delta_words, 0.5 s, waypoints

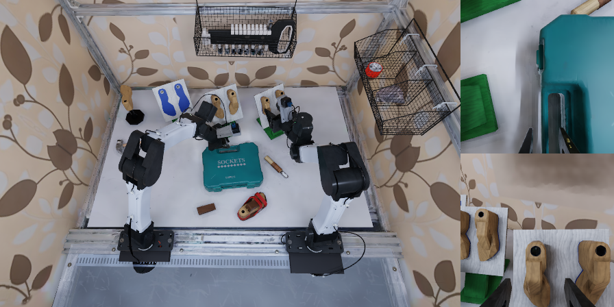R 151 773 608, -47 12 87, 88 0 48, 52. L -35 881 509, 57 82 7, 11 1 -99, 24. Camera 947, -2 88 47, 100 2 0

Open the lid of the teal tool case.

R right 0 tipaway 0 open 1 L right 7 down 24 near 3 tipnear 1 ccw 1 tipleft 1 close 1
